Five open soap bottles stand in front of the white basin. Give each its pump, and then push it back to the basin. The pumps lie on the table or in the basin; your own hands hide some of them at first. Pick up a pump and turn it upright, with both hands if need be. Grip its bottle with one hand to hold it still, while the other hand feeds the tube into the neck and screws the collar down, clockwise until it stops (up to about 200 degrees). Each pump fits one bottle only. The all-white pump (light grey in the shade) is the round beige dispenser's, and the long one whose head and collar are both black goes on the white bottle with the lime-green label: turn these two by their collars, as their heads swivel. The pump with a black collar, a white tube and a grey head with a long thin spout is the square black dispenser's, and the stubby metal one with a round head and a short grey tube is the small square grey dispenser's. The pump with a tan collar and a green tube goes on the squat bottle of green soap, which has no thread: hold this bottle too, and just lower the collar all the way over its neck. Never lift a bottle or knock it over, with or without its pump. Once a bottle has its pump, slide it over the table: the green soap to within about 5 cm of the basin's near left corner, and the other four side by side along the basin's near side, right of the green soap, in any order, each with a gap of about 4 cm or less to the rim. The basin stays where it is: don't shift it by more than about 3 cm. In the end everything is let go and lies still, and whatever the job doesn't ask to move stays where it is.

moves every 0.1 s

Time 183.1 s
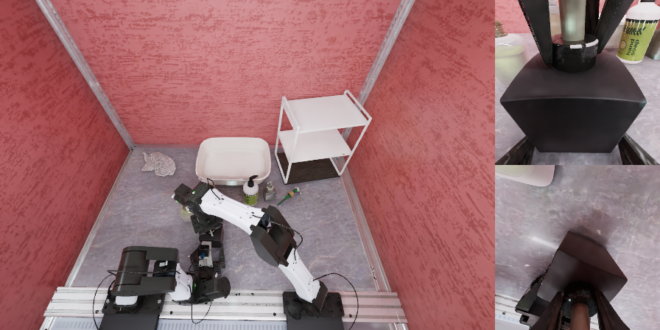C551 R463701334499600503592500540034 L464718326505520598600499495080

R501507499498511499500
R501507499498509499500
R501507499498507499500
R501507498498505499500
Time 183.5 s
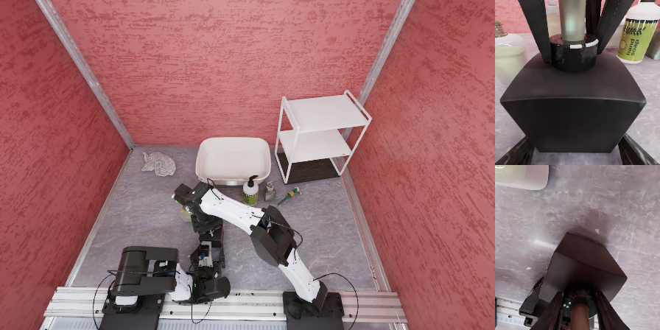C551 R463701335499600504594500534034 L464718326505520598600499495080

R501507498498503499500
R501507498498502499500
R502507498
R502507498
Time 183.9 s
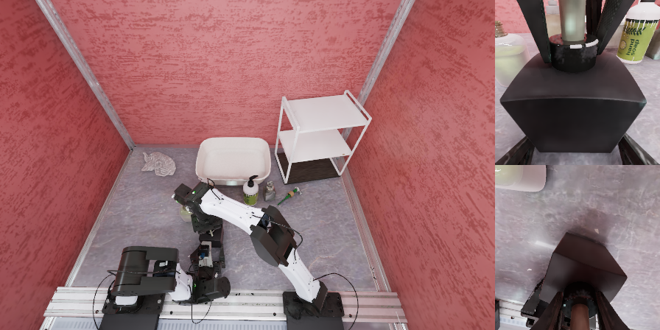C551 R463701335499600504595500532034 L464718326505520598600499495080

R501504499499500499514
R500500500500500500511 L501501500
R500498501500498500507
R502497501501496499500
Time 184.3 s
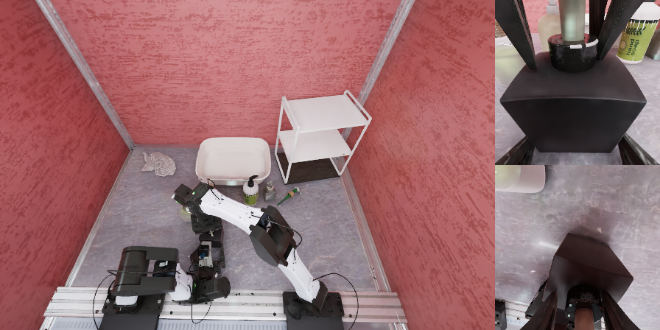C551 R462702334497600502596502528045 L464718326505520598600499495080

R504494500501491498500
R506491499500486497500
R507488498500482497500
R508485497500479496500
